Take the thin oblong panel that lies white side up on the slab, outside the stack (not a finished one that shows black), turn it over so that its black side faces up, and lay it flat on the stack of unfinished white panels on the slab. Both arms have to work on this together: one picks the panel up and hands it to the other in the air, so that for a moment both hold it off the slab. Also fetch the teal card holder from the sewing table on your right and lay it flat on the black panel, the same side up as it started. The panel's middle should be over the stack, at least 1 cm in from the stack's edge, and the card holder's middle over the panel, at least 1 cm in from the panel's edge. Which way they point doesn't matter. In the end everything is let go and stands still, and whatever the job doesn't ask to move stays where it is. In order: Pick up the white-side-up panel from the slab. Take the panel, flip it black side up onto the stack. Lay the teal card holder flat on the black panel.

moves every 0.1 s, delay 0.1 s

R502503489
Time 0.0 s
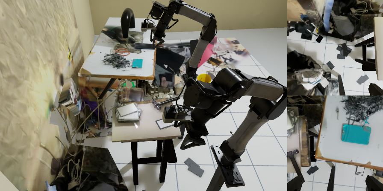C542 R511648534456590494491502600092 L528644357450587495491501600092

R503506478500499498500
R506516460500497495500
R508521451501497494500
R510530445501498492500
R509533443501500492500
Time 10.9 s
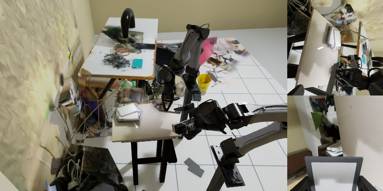C542 R528696438483557420514582555067 L534668400429543556484413546092

R487438486456517500490 L507481534539507509500
R487437488458517501490 L508479533535508509500
R487437490460517501490 L509476533532509509500
R488440491464515502490 L504475529522509506500
R490447493469513502490 L499475523514508503500
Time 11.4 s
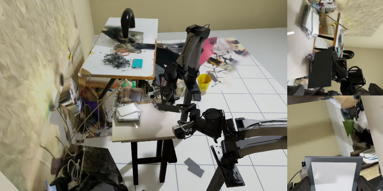C542 R525684435467523408525596515067 L538670413434517573486401510092

R491456496477511501490 L494476516508506502500
R492460498482509501490 L494482514505505501500
R494469499487506502490 L497478510504504505500
R496476499491504502490 L499476507503503507500
R497479499493503503490 L499476504503502507500
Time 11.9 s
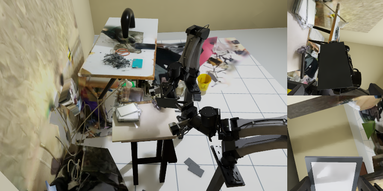C542 R523677434459509409527596497067 L536670417438517577482402507092

R498481499494502503490 L499478503502502507500
R499481499494502503490 L500479503502502507500
R499481498494501503490 L500481503502502506500
R499481498494501503490 L500481503502502506500
R500481498494501504490 L500481503502502506500
R500481498494501504490 L500481503502502506500
R500481498494501504490 L500481503502502506500
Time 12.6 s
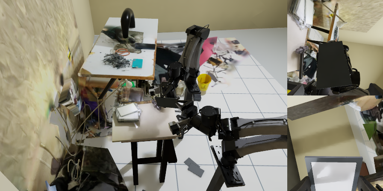C542 R523677434458509410528596497067 L536669417438516577483402506092

R499481498494501504490 L500484503502502506500
R500481498494501504490 L501489502502502504500
R499483499495501503490 L501495502
R499485499495501502490 L501498501
R499486499496501502490
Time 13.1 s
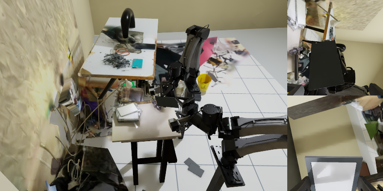C542 R523675434458507409527596495067 L536665417438511578488401505092

R499486499496501503490
R499486499496501503490
R499486499496501503490
R499486499496501503490
R499486499496501503490
R499486499496501503490
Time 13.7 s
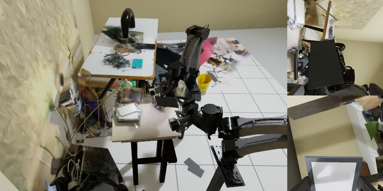C542 R523675434458507410526596495067 L536664418439511579488401504092

R500487499496501502490
R500489499497500502490
R500491499
R499492500
R499493500
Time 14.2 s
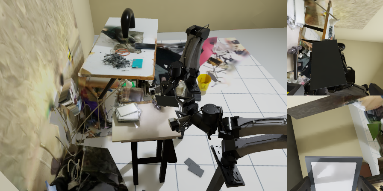C542 R523674434457504410525597493067 L536664418439511579488401504092

R499493500
R499493500 L500503502500500499500
R499493500 L500504504500501497500
R499493500 L500506506500502496500
R499493500 L499507508500502496500
R499493500 L500505507500502497500
R499493500 L499503507500502497500
R499493500 L499501506500502497500
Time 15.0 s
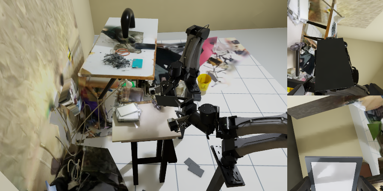C542 R523674434457504410525597493067 L536668420443515581482402505092

R499494500 L499501506500502498500
R500495499 L499499507500502498500
R500496499 L499498509500503498500
R500496499 L499497508500503499500
R499497499 L498496508500503499500
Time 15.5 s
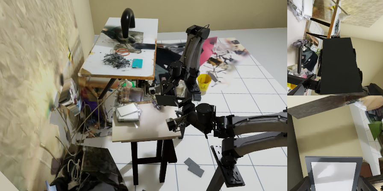C542 R523673434457504410525597492067 L536670423446518582477403507092

R499497499 L498496509500503499500
R499497499 L499495509500503500500
R499497499 L499495509500503500500
R499497499 L499496509500503499500
R499498499 L498495508
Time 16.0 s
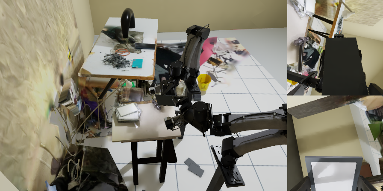C542 R523673434457503410525597492067 L535671425449521584474404508092

R500498499 L498495508500503500500
R500498499 L498495509499503500500
R500498499 L498495508
R499498499 L499496509499503499500
L500498511499504499500
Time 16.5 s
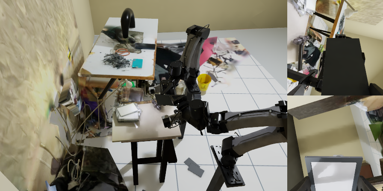C542 R522672434456503410524597491067 L533671427451523584472405509092

R501500498 L500500500500500500500
R502500498 L500500500500500500500
R502500498 L500499498
R502500498
R502500498 L501499499500500500460
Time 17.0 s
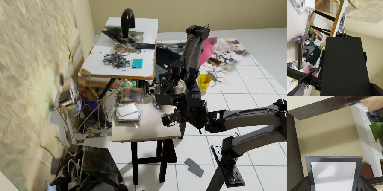C542 R522672435456503410524597491067 L533671429453523585471405510092

R502500498 L501499499500500501460
R501497498 L502504498499500499460
R501496498 L503506498499500498460
R501496498 L503506498499500498460
R501496498 L503506498499500498460
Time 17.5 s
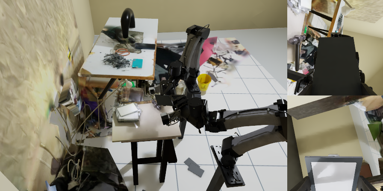C542 R522673434457504410525597493067 L533669429452521585474404509067

R500496498 L503506498
R501496498 L503506498
R501496498 L503506498
R501496498 L503506498
R501496498 L503506498
R500496499 L502506499
R500497499 L502506499
R499497499 L501506499
